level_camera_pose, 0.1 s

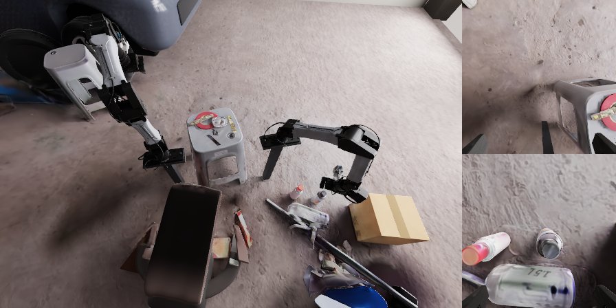R 572 1012 386, 11 94 32, 94 0 -33, 94. L -441 502 731, -9 88 46, 98 0 18, 94. Camera 820, -1 86 52, 100 1 0
R643753347511594532594500467094 L390626433491588546598500518094

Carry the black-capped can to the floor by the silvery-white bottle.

done
